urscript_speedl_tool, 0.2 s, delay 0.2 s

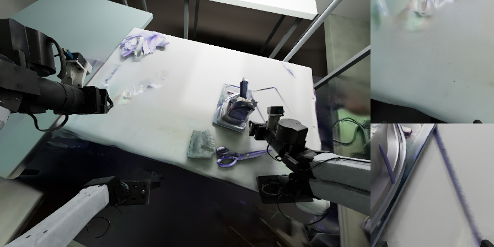R 350 539 236, 1 60 80, 100 -1 -1, 78. L -261 347 209, -2 91 41, 100 0 5, 70. Camera 562, 2 92 39, 100 -2 0

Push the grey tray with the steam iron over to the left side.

speedl(in_tool([0.001, 0.002, -0.001, 0.00, 0.00, 0.00]), a=5) # right
rq_move(40) # right
speedl(in_tool([0.000, 0.000, 0.000, 0.00, 0.00, 0.00]), a=5) # left
rq_move(66) # left
